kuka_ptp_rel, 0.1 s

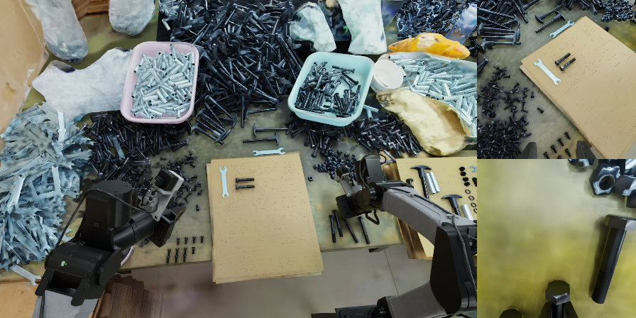R joints -1 97 51 -31 -2 -13, 315 -303 14, 21 4 -98, 21 -98 0, 10. L joints -18 60 65 -49 18 16, 268 175 268, 55 -49 -68, -66 -75 0, 34. Camera 46 48 870, 48 -3 -88, -8 -100 -1

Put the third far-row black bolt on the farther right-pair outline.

R: PTP_REL {A1 -0.10, A2 -2.77, A3 -0.16, A4 0.09, A5 -0.06, A6 -0.09}
R: GRIP(0.0)
L: GRIP(34.1)
